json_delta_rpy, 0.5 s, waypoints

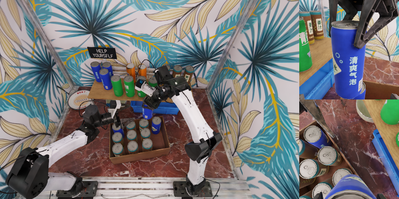R 346 -55 321, 24 54 -81, 90 -43 -1, 56. L 312 30 278, 34 -94 -1, -94 -34 1, 86. Camera -98 -59 896, 63 -2 -78, 0 -100 2

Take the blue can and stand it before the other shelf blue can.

{"right": {"rotation": {"roll": -0.1, "pitch": 0.0, "yaw": 0.0}, "grip": 0.46}, "left": {"position": {"x": 30.9, "y": -88.8, "z": -7.3}, "rotation": {"roll": 0.9, "pitch": -0.7, "yaw": -0.3}}}
